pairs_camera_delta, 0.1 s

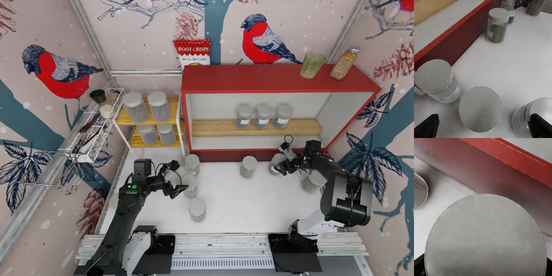R 404 139 914, -34 15 93, 84 -40 37, 91. L -115 179 752, 74 0 67, 51 65 -56, 92. Camera 883, 0 -65 -76

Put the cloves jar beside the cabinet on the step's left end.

R: position x=+6 y=+0 z=-29 rotation rx=+0.1 ry=-0.4 rz=-0.4 grip=+1 | L: position x=+0 y=+0 z=+0
